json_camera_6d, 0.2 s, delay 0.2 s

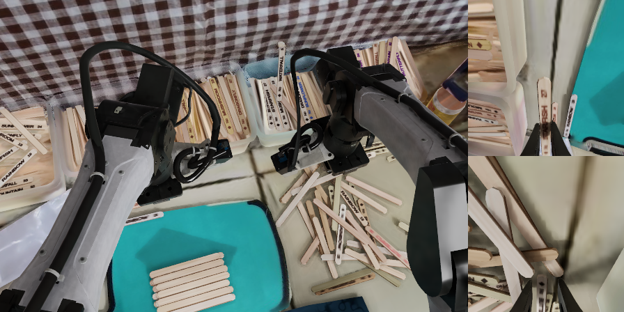R 172 13 822, -2 42 91, -34 -86 39, 24. L -123 35 723, -8 25 96, 28 93 -22, 10. Camera 758, 1 -43 -90
{"right": {"position": [0.172, 0.013, 0.822], "rotation": [-0.942, 0.299, -0.155, -0.336, -0.859, 0.387], "gripper": 0.024}, "left": {"position": [-0.123, 0.035, 0.723], "rotation": [0.957, -0.249, 0.147, 0.278, 0.935, -0.223], "gripper": 0.010}}

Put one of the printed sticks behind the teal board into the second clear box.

{"right": {"position": [0.172, 0.010, 0.827], "rotation": [-0.942, 0.299, -0.152, -0.335, -0.869, 0.363], "gripper": 0.024}, "left": {"position": [-0.123, 0.027, 0.712], "rotation": [0.958, -0.253, 0.137, 0.277, 0.941, -0.197], "gripper": 0.005}}
